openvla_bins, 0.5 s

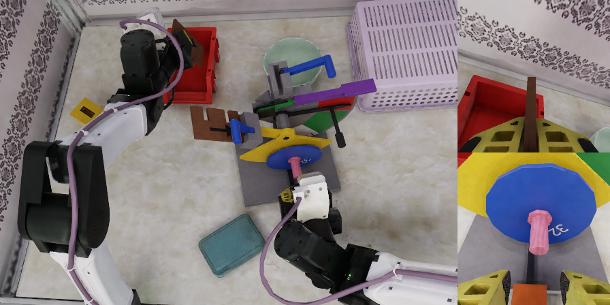R 136 75 793, -10 -62 77, 98 -21 -4, 37. L -104 -240 884, 26 -70 66, 84 -17 -51, 5. Camera 853, -13 -40 -91

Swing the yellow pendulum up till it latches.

128 128 128 128 128 128 105 128 128 128 128 128 129 0
